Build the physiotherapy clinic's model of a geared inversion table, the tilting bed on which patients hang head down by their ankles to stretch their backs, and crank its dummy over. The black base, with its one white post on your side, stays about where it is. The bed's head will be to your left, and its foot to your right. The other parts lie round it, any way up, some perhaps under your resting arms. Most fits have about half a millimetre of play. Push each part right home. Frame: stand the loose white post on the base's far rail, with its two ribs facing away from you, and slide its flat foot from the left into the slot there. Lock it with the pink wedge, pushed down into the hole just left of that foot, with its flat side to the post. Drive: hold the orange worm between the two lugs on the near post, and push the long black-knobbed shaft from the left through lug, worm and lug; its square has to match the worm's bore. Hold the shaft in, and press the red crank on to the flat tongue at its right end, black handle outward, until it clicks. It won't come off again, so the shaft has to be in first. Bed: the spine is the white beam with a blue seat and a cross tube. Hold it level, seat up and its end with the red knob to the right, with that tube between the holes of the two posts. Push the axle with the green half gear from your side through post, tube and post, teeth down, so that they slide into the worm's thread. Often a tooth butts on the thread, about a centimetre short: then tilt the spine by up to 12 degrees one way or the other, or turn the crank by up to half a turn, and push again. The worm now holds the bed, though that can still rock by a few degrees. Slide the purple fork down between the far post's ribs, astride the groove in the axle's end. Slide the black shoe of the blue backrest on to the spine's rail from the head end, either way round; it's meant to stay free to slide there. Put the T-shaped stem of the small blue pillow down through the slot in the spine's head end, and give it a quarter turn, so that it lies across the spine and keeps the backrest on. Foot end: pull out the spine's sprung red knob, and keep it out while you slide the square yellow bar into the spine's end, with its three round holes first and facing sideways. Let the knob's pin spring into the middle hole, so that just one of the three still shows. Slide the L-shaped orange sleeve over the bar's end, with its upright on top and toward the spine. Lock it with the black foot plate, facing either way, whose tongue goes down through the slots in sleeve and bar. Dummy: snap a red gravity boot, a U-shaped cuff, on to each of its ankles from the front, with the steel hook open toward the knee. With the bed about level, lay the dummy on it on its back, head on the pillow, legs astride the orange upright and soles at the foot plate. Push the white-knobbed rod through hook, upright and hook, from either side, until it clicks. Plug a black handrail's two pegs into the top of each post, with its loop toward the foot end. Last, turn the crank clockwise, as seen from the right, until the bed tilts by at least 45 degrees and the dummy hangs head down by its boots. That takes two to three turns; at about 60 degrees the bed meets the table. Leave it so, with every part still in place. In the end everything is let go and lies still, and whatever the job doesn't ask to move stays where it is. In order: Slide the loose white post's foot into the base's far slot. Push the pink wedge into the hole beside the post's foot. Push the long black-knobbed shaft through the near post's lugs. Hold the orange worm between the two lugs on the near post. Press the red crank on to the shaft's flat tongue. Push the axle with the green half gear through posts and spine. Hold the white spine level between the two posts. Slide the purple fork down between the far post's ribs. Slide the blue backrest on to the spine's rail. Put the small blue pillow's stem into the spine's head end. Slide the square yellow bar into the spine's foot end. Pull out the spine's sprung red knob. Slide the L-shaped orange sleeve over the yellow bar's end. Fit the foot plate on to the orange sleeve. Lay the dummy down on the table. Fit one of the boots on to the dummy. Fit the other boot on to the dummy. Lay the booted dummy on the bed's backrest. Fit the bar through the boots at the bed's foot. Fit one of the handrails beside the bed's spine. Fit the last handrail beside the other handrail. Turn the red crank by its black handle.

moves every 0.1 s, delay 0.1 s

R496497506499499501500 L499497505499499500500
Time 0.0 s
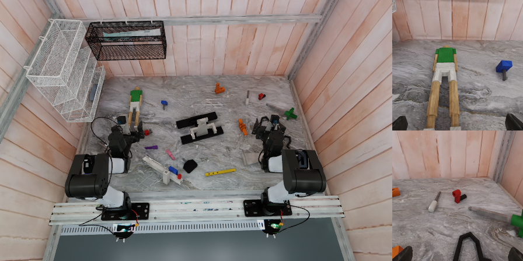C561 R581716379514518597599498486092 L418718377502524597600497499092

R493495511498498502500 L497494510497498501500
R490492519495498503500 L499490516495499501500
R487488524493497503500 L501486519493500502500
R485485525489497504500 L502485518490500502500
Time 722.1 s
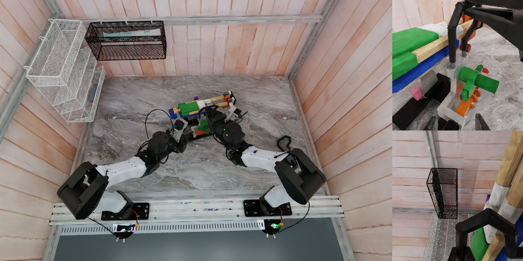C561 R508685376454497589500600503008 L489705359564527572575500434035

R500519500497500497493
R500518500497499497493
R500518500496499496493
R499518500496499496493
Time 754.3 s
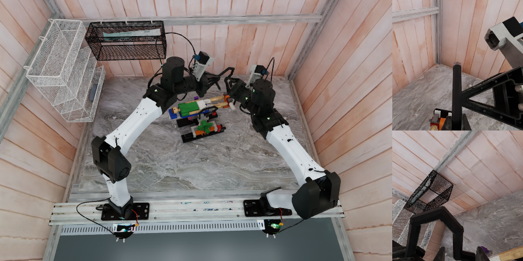C561 R528656386453516587563575521030 L517651385588521542545490411009

R491509498492491502500 L476541526498504519493
R479519507486486503500 L464551527497506523493
R472523510483482505500 L459556523496509524493
R467527508478477508500 L460555514494511523493
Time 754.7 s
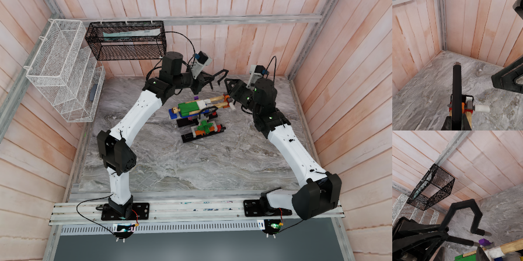C561 R526657387447520582560577520030 L511660394585535539543498410009

R464529505475474510500 L462551506493512520493
R464528501472473512500 L467542498493512516493
R464529497470472514500 L471534493493511512493
R468528493468472515500 L482520493495508507493
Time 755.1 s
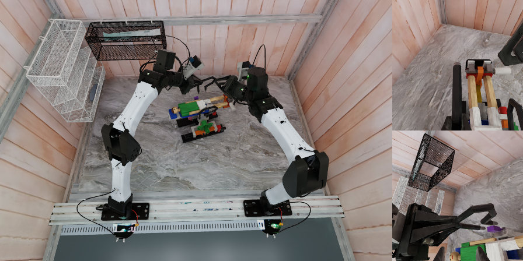C561 R516665392429532563550585514030 L501673399580551531534502406009

R472526491467472516500 L490510495497504504493
R478522488467474517500 L496504496498502502493
R482518486468476517500 L497502497
R486513484471479516500 L496502497
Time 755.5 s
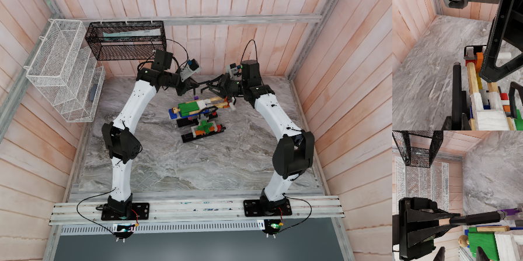C561 R508674394413535535537593498030 L498676398579554527530503405009

R489509486474481515500 L496502498497500500493
R493505486477484513500 L496502498497500500493
R496503488480486512500 L496502498497500500493
R498499490488491508500 L496502497497500500493
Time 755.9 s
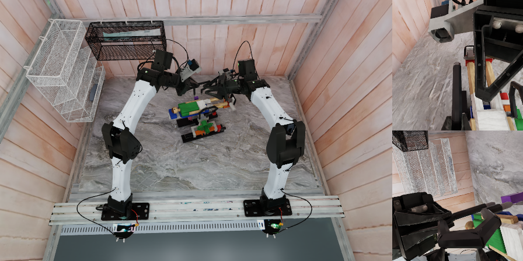C561 R505677393406530514527595482030 L498676398579554527530504405009

R499495493496495505500 L496502498497500500493
R499494494499497503500 L496502498497500500493
R500495495499497503500 L496502498497500500493
R500495495499497503500 L496502497497500500493
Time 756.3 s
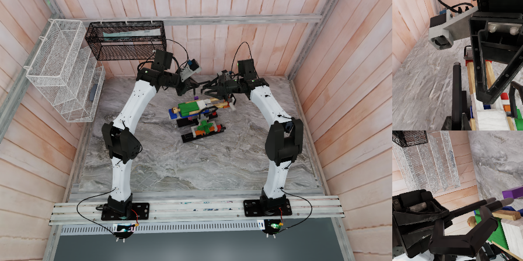C561 R505677392404527509525594478030 L498676398579554527530504405009

R500495495499497503500 L496502497497500500493
R500495495499497503500 L497502497497500500493
R500495495499497503500 L497502497497500500493
R500496496499498503500 L497502497497500500493
R500497497 L497502497497500500493
R500498498 L497502497497500501493
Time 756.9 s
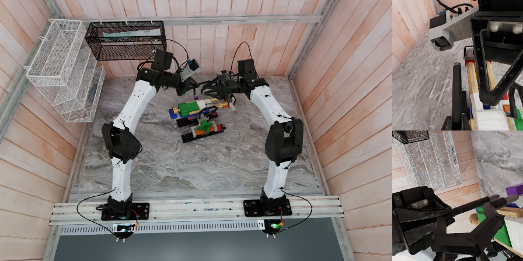C561 R504676392404525507523595478030 L498676398580554527530504405009

L497502498497500501493
R501500498 L497501499
R501501498 L498500500
R501501498 L498502501
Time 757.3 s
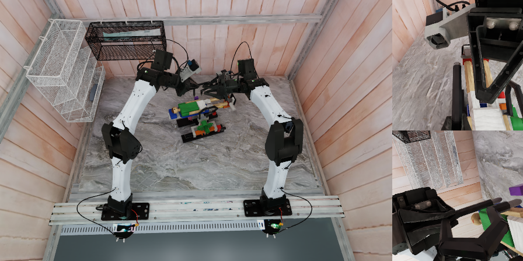C561 R504676392403525507523595478030 L498676397579555526529502404009

R501501498 L498502501
R501501498 L498502502
R501501498 L498502502
R501501498 L498502502
R501501498 L498502502
R501500498 L498502502
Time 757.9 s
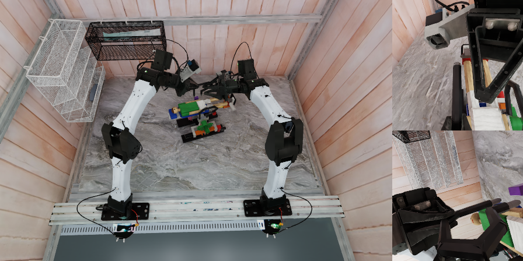C561 R504676392403525507523595477030 L498676397579555525529502404009

R501498499 L498502502
R501497499 L498502502
R501497499 L498502502
R501497499 L499502502
R500497499 L496502499498499499493
R500497499 L494503497497498498493
R500497499 L494507497497498498493
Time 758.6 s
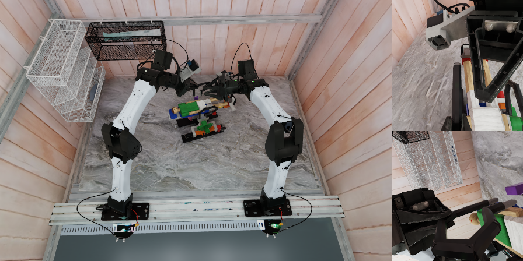C561 R504677392403525507523595477030 L497678397579556525529501404009

R500497499 L495503497
R500497499 L498492498504499497493
R500497499 L499487498506499496493
R500497499 L499487499506499496493
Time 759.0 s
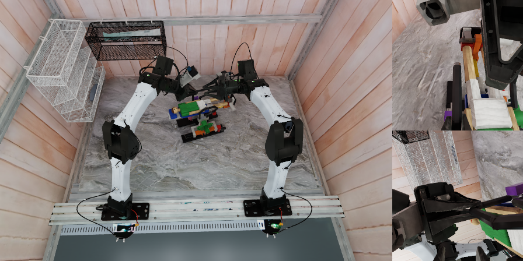C561 R504677392403525507523595477030 L496686397578558522530495405009

R500497499 L500490499505499497493
R500497499 L500490499504499497493
R500497499 L499490499503499498493
R500497499 L500491499503499499493
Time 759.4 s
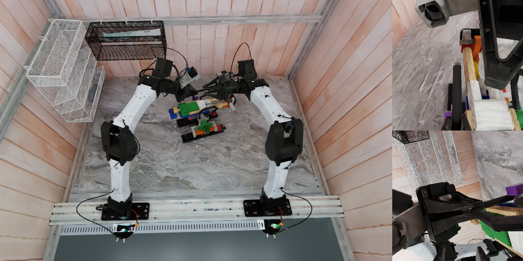C561 R504677391403525507523595477030 L497686397580556523530497405009

L501493500503499501493
L500493500
L500492500
L498493501
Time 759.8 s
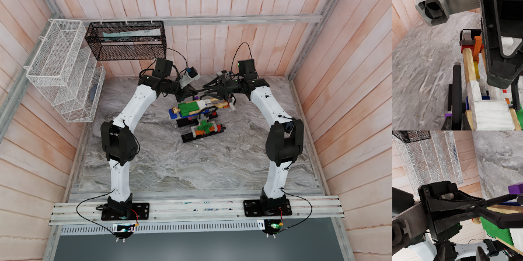C561 R505676391403525507522595477030 L497686397580556523530498404009

L498493501
L498493501503499500493
L499492501
L499493501
L499493501
L499493501
L500493500
L500492500
L500493500
L499492501
L497493502503498500493
L495494502503497500493
L495494503503497500493
L493493503504496500493
L493493503503496501493
L494492502503496501493
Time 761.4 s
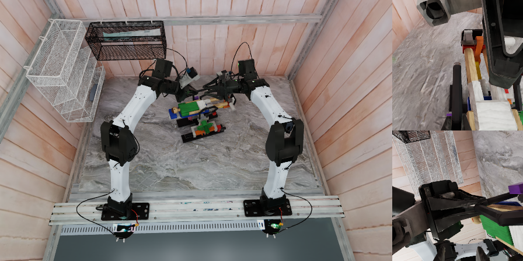C561 R505676391403525507522595477030 L496687397580555524530499405009

L496492501503497500493
L496495501503497500493
L497497500503497500493
L498495500503497500493
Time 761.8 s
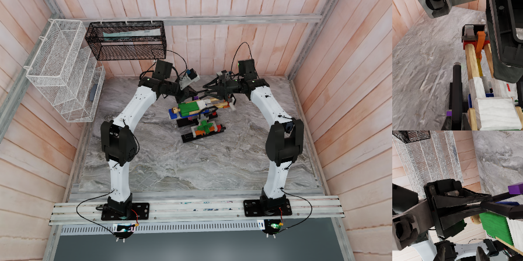C561 R505676391403525507522595477030 L496690397579556524530498405009

L497490500504497500493
L497489500503497500493
L498491500503498500493
L500493500502500500493
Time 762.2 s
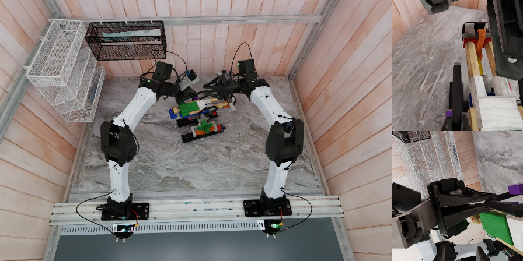C561 R505676391403525507522595477030 L496690397580555524530498405009

L500492500
L500492500
L500492500
L500492500
L500492500
L500493500
L500494500
L500495500
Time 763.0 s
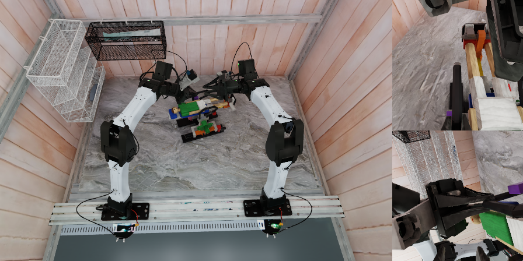C561 R505676391403525507522595477030 L496690397580555524530499405009

L499495500
L499495500
L499495500
L500495500
L500495500
L499495500
L499495501
L499496501
L499496500
L499496500
L500496500
L501504499499499501493
L501511497497499502493
L501513498497499502493
L500514498497498502493
L500513498497498502493
L500512498498498502493
L498506500500499501493
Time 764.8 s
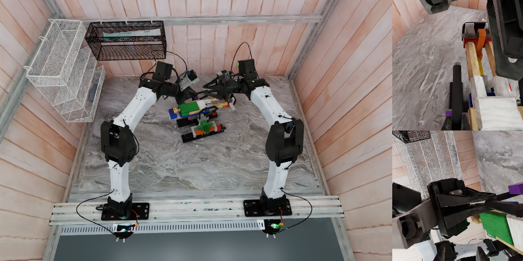C561 R505676391403525507522595477030 L496690397580555524530499405009

L496501503502499500493
L496501503
L497501502
hold
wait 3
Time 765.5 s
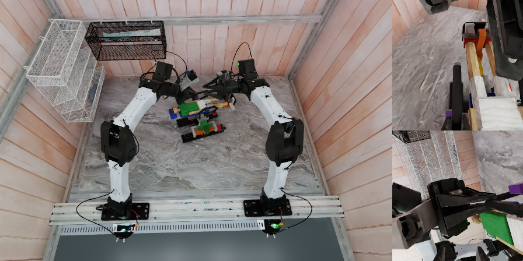C561 R505676391403525507522595477030 L496690397580555524530499405009

hold
hold
L499501501
hold
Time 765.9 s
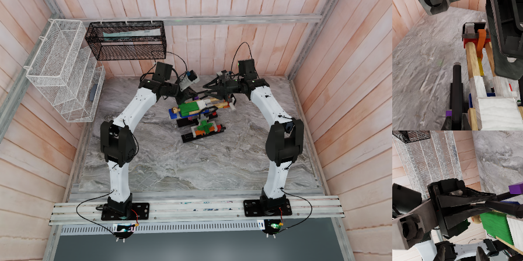C561 R505676391403525507522595477030 L496690397580555525530499405009

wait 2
L499501501
R506497493 L499501501500499501517
R512494485499499502500 L499501501500499501517
R522493475498500502500 L496491496499501500514
R530492467498501503500 L493481490497503499500
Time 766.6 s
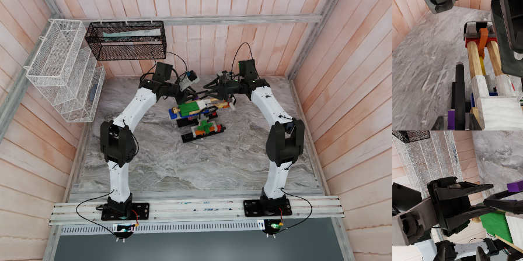C561 R506676390403524507522595476030 L496691397579555526531501405024

R535492460500503504500 L490473488496503498500
R537494457501503504500 L489465488497503497500
R536502455501504504500 L496474483497501498500
R534507456501504504500 L504485478497500499500
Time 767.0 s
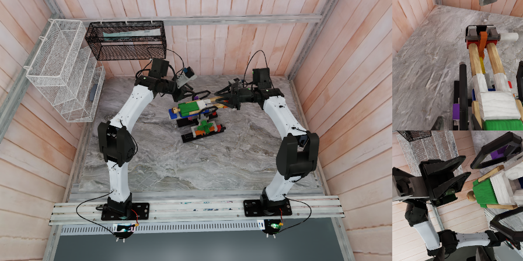C561 R517674378403522512519594473030 L493685398579555527531501405024

R531519456500505504500 L505489473498498499500
R528524459501505503500 L504490472500495500500
R526532465502506503505 L503488471502493499500
R524537470503506502505 L502485472505490497500
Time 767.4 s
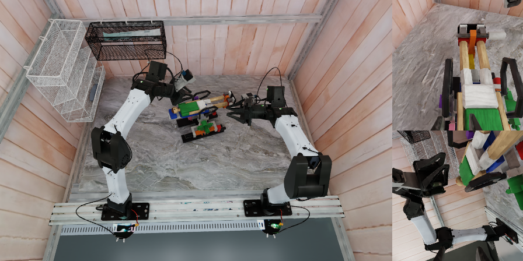C561 R528680364404520519514594469031 L491684390577557528534501406024

R523549481503508500500 L500485474507488495500
R522557490504509498500 L500488476508487494500
R519564505502509497500 L500490479509486493500
R516566517500509497500 L500492482509485491500
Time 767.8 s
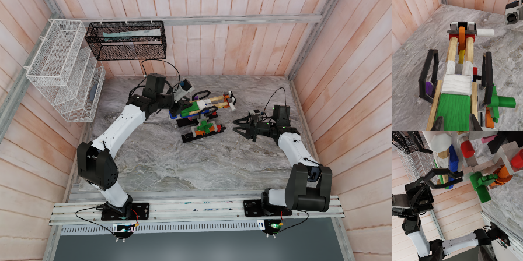C561 R536695357406521527511593466034 L490683379574554539543506410024

R508561526501506497500 L498493483509484489500
R502556528501504497500 L496493483510483487500
R500542530503502497500 L494492482510483485500
R500532531505502497500 L493491482510483483500
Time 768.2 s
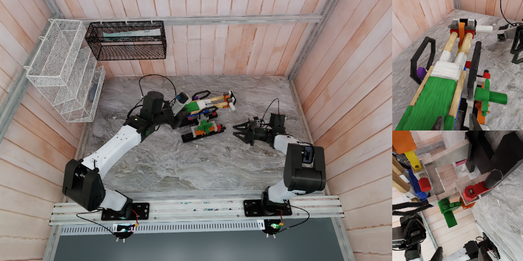C561 R538715364408524531510592461034 L487686370570547553556510418024

R498526528505501498500 L490491481510484482500
R497523524504501498500 L487492480510485481500
R497521518 L484494478510486480500
R497520514 L483494478509487480500
